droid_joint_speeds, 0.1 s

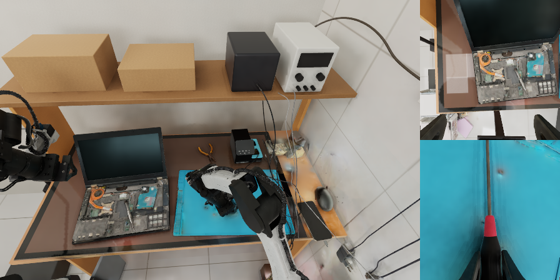R joints 38 126 86 -69 28 108, 307 -173 20, 6 -55 -83, -92 -36 18, 24. L joints 14 77 99 -85 6 12, 271 360 318, 47 1 -88, 1 -100 0, 94. Camera -102 -63 822, 70 -2 -71, -2 -100 2

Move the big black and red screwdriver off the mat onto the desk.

[0.00, -0.21, 0.23, -0.42, 0.00, 0.00, 0.89, 0.00, 0.00, 0.00, 0.00, 0.00, 0.00, 0.00]
